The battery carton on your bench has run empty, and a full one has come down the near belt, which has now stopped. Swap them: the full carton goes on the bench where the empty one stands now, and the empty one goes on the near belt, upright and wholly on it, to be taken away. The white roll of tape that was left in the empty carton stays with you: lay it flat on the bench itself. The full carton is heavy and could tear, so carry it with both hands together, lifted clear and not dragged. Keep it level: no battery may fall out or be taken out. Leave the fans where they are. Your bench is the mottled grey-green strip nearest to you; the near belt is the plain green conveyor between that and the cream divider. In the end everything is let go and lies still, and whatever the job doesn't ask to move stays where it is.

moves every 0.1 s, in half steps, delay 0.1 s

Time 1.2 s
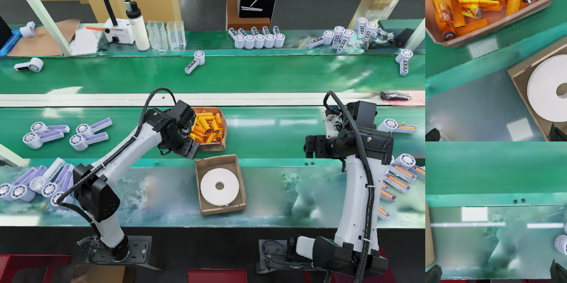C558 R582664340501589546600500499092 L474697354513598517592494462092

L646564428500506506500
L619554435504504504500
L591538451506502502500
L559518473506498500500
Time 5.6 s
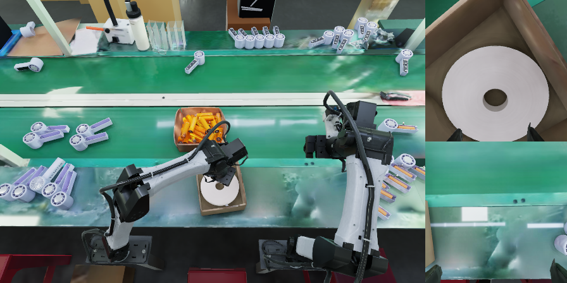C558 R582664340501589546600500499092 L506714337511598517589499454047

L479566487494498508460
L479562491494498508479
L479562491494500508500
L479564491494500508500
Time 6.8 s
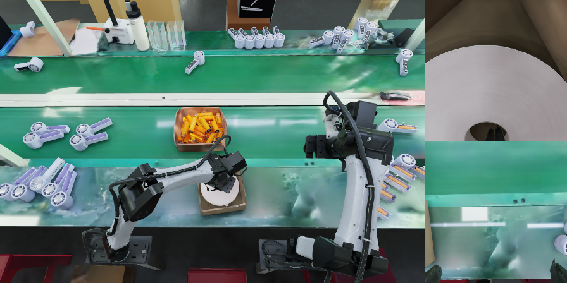C558 R582664340501589546600500499092 L506731337510598518589500454007

L483546485490500507520
L500500500500500500507
L500500500500500500507
L500502500500500500507
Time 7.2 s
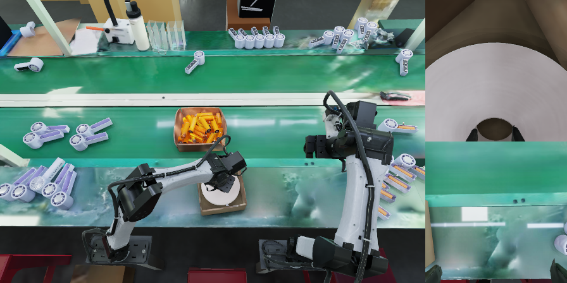C558 R582664340501589546600500499092 L506730337510598519589500455026

L500502500500500500507
L500502500500500500473
L500502500500500500473
L500502500500500500491
hold
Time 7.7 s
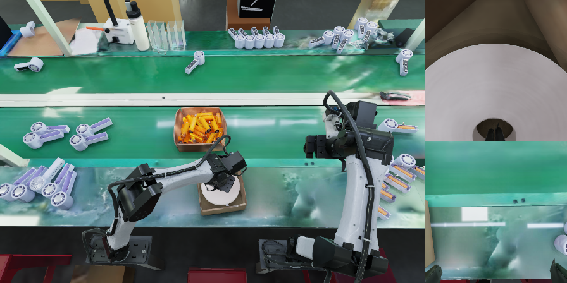C558 R582664340501589546600500499092 L506730337510598519589500455000

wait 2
L496510494
L493518490
L489518489
L481524487496500506500
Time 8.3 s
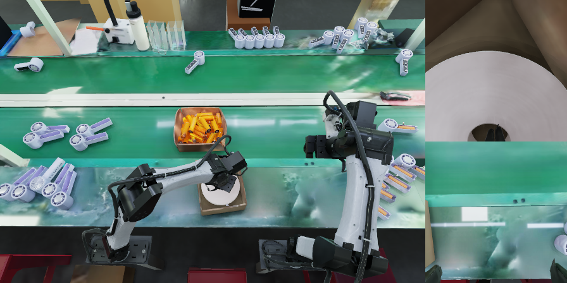C558 R582664340501589546600500499092 L508730338512597521589499455000

L481528487496500506500
L481532487496500506500
L481536487494500506500
L481542487494500506500
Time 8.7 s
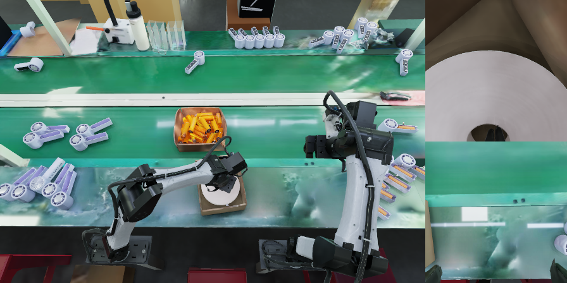C558 R582664340501589546600500499092 L508730338512597522589499455000

L481546487494500506500
L481548487492500506500
L481548487492500506534
L481548487492500506534
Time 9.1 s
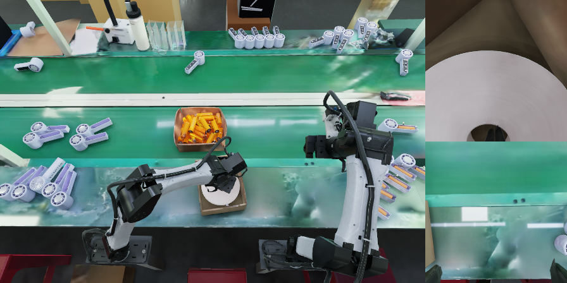C558 R582664340501589546600500499092 L507730338512596524589500455007

L487550483488502505520
L481554475484502509500
L481554475484502509500
L483554475484502509500
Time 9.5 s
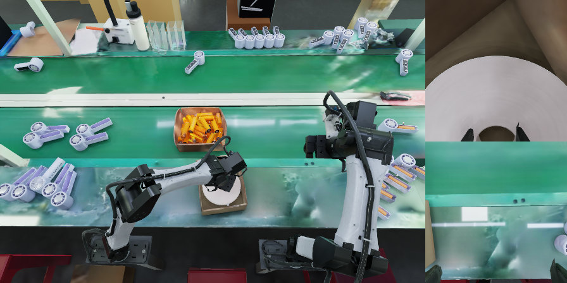C558 R582664340501589546600500499092 L507729339513596526590500456033

L483554475484504509500
L483554475484504509500
L483554475484504509500
L483554475484502509500
L483554475484502509500
L483554475484502509500
L483554475484504509500
L483554475484504509500
L483554475484504509500
L483554475484502509500
L483554475484502509500
L483554475484502509500
L483554475484504509500
L500500500500500500500
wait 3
L502492498498508500506
L502482498496518502506
L502472498496526502509
L502466498494532504507
L498466498494534504510
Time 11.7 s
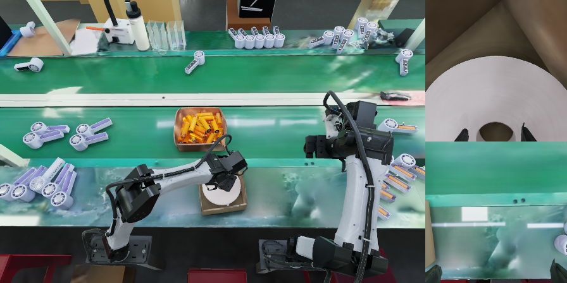C558 R582664340501589546600500499092 L508727339513596525587502450044

L498464504494536502507
L490470509494536502509
L485470515494536500507
L481474519494536500510
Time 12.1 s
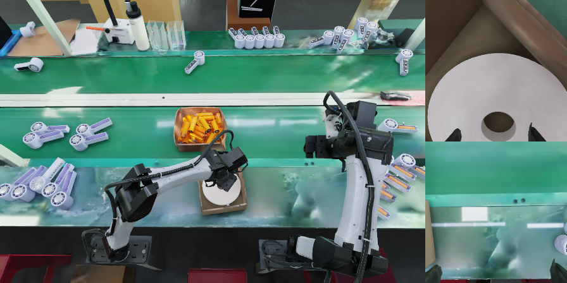C558 R582664340501589546600500499092 L508724339513597521577504437056

L479474521494536500507
L479474523496536500509
L477478521496536500507
L477488519494534500508
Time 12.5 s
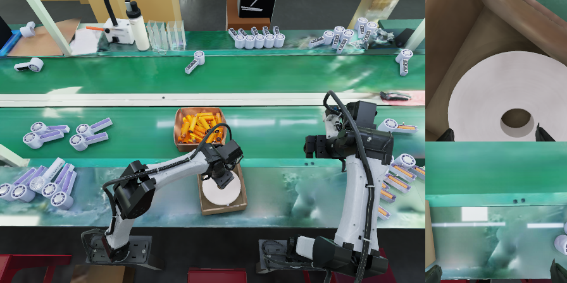C558 R582664340501589546600500499092 L504723343513598517566504425069

L479496517494532500505
L487496511496524498500
L492504504496516498500
L496510500496510496500
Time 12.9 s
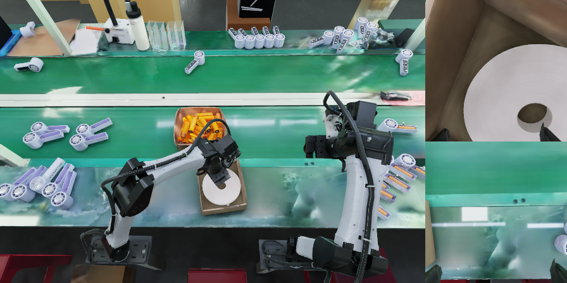C558 R582664340501589546600500499092 L502723345514598514556504417075

L496516500496504496500
L490522497494502498500
L482530493492502502500
L481532491490502503500
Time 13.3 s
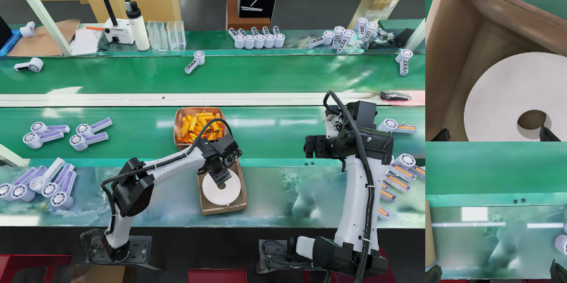C558 R582664340501589546600500499092 L504723346517597516554504416075

L482528493490502503500
L482524493490502503500
L482520493492502502500
L484518493492500502500
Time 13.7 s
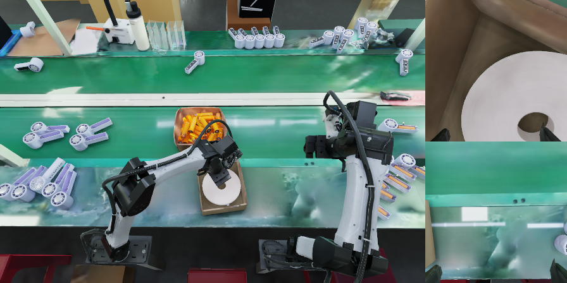C558 R582664340501589546600500499092 L504725346516597515554504416075

L484518493492500502500
L484518493492500502500
L484518493492500502500
L484518493492500502500
L484518493492500502500
L484518493492500502500
L486514495494500502500
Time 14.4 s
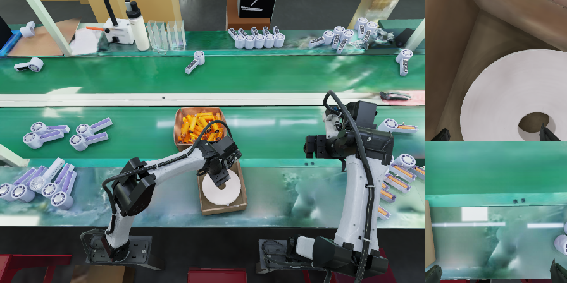C558 R582664340501589546600500499092 L503726346516598514554503416075

L492508496
L496502498
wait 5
L494506502
L492510504
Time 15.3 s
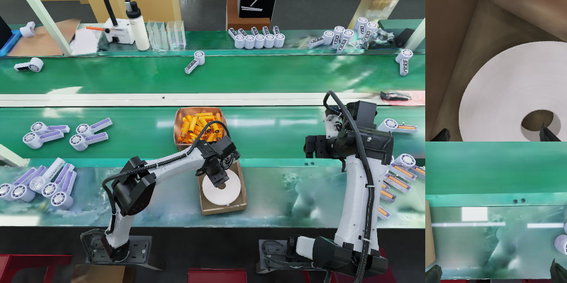C558 R582664340501589546600500499092 L501727346515598512554502416075

L494518504
L498518504
L500516500
L500516500
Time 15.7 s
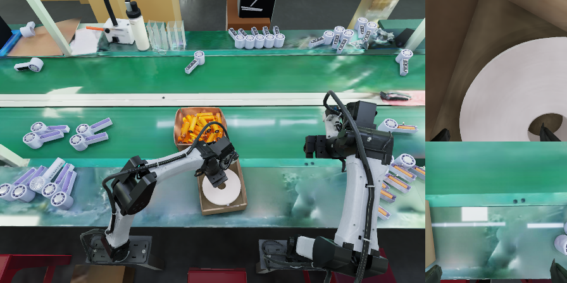C558 R582664340501589546600500499092 L500729346515598512554502416075

L502518500
L502516500
L500518500
L500516500
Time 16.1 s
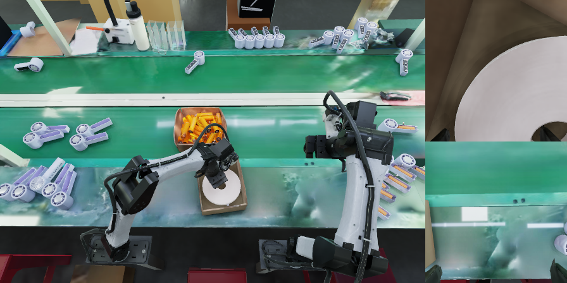C558 R582664340501589546600500499092 L500732346515598512554502416075

L500512500500500500460
L500506500500500500460
L498508498500502502460
L496508500500500502460
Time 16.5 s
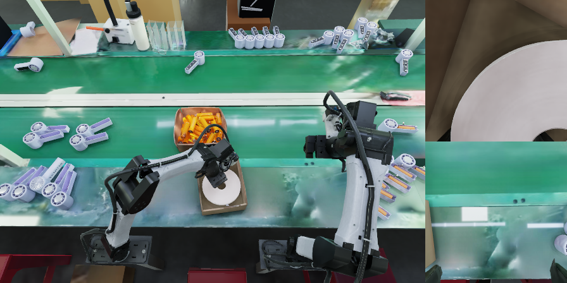C558 R582664340501589546600500499092 L501733346517598512554501416066

L496508500500500502460
L496506500
L496506500
L496508500
L496506500
L496506500
L496506500
L496506500
L496506500
L496506500
L496506500
L496506500
L496506500
L496506500
R500500500500500500460 L500480500
R500500500500500500460 L502452498
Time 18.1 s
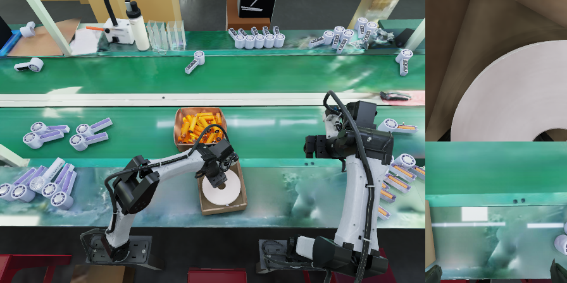C558 R582664340501589546600500499081 L501733346517598512554501416065

R500500500500500500475 L506422502
R500500500500500500493 L515396509
L527380519509500489490
L519372519511500487490
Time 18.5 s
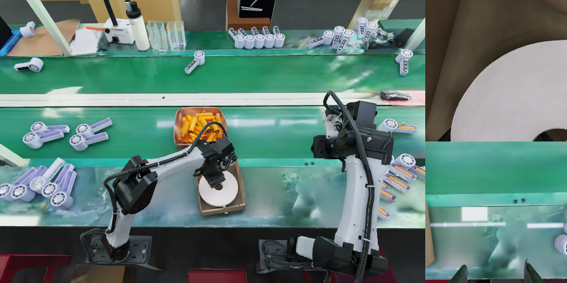C558 R582664340501589546600500499046 L498728344510599506554500416065

L505368516513500487490
L495362514513500485490
R480514499 L473378514515500483490
R460528498500496500500 L455396513517500481490
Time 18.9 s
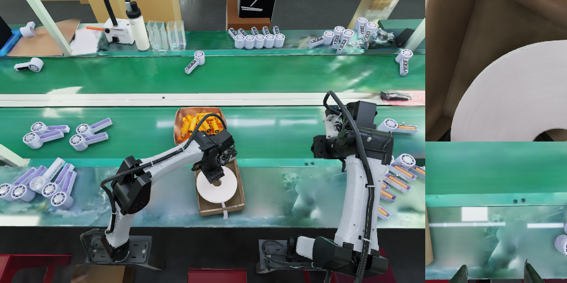C558 R582664340500589546600500499046 L496718344508600505554500416065

R444536495 L432422504513500483490
R458524492 L446444499511502487490
R454524493502504500500 L446454495509504489490
R446532495502502500500 L444456493509504489490
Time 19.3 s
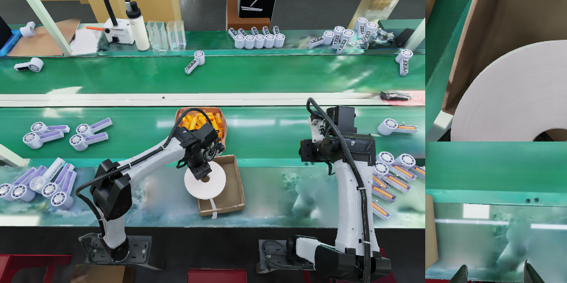C558 R573670340498590545600500504046 L484712345510599508555501417065

R436542494 L429454492507504490490
R454532493502504502500 L450450497509504487490
R456532492502506502500 L452452497509504485490
R448534493504504500500 L448458493509504485490
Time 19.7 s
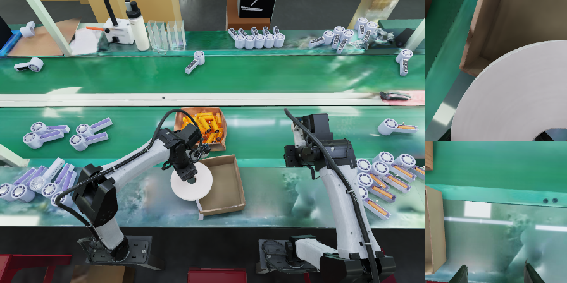C558 R563677340496590544600500507046 L471712344510599508555502417065

R435542492 L431460492507504488490
R454532493502506500500 L452458495509504487490
R458530494502508500500 L454460495509506487490
R452534499504506500500 L448464493509506487490
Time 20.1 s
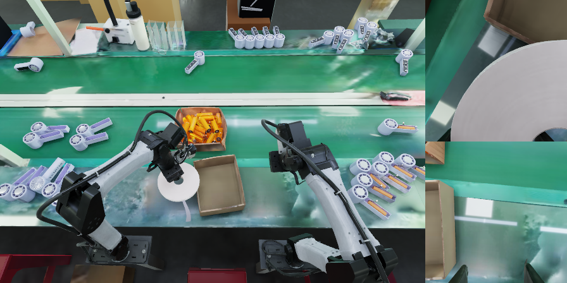C558 R552683339495590544599500510046 L459711343510599508556501417065

R440542495502502500500 L434466494509506487490
R456536496 L452464497509506487490
R456540498 L464478498509508489490
R450548501500504500500 L466494496509508489490
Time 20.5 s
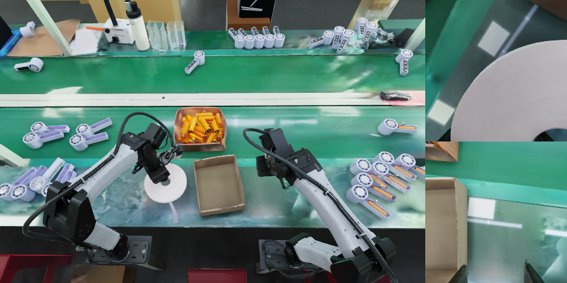C558 R542689338494589545599501513046 L447711341511599508556500417065

R440558497 L458504494509506489490
R458546496 L470494498509506489490
R468552498498504498500 L488504501509506489490
R476554501 L502514504511506489490
